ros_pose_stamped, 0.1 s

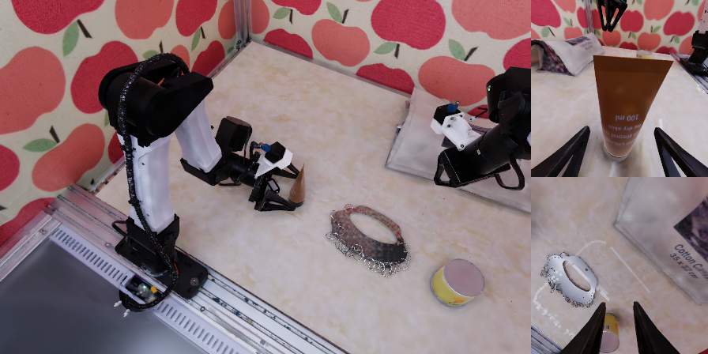R 399 -122 143, 16 19 -97, 75 -66 -1, 36. L 274 142 46, 23 -94 -24, -96 -26 7, 84. Camera -96 -13 696, 47 29 -83, 52 -86 -1
right_pose: {position: {x: 0.3992, y: -0.1221, z: 0.1433}, orientation: {x: -0.904, y: -0.410, z: -0.111, w: 0.054}}
right_gripper: {position: 0.0362}
left_pose: {position: {x: 0.2745, y: 0.1422, z: 0.0463}, orientation: {x: 0.638, y: -0.463, z: 0.470, w: 0.398}}
left_gripper: {position: 0.0839}

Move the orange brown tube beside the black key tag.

right_gripper: {position: 0.0377}
left_pose: {position: {x: 0.2739, y: 0.1652, z: 0.0599}, orientation: {x: 0.632, y: -0.475, z: 0.476, w: 0.384}}
left_gripper: {position: 0.0844}
